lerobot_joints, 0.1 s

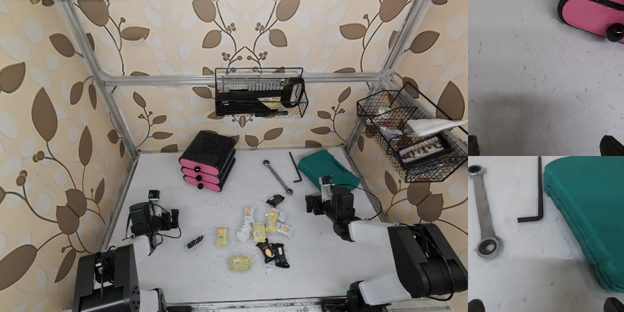R joints 4 84 26 25 2 -1, 377 -285 91, 84 2 -54, 5 -100 3, 85. L joints 13 78 22 17 16 6, 338 333 77, 79 -11 -61, -7 -99 9, 90. Camera -127 76 870, 69 -2 -72, -4 -100 0
{"right_j1.pos": 3.9, "right_j2.pos": 83.7, "right_j3.pos": 26.2, "right_j4.pos": 25.0, "right_j5.pos": 2.2, "right_j6.pos": -1.4, "right_grip.pos": 95, "left_j1.pos": 12.7, "left_j2.pos": 78.4, "left_j3.pos": 22.2, "left_j4.pos": 16.9, "left_j5.pos": 16.1, "left_j6.pos": 5.9, "left_grip.pos": 100}

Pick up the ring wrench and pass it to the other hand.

{"right_j1.pos": 6.4, "right_j2.pos": 85.6, "right_j3.pos": 47.0, "right_j4.pos": -6.3, "right_j5.pos": -8.7, "right_j6.pos": -9.5, "right_grip.pos": 65, "left_j1.pos": 14.4, "left_j2.pos": 69.2, "left_j3.pos": 30.3, "left_j4.pos": -12.9, "left_j5.pos": 34.6, "left_j6.pos": 28.3, "left_grip.pos": 88}
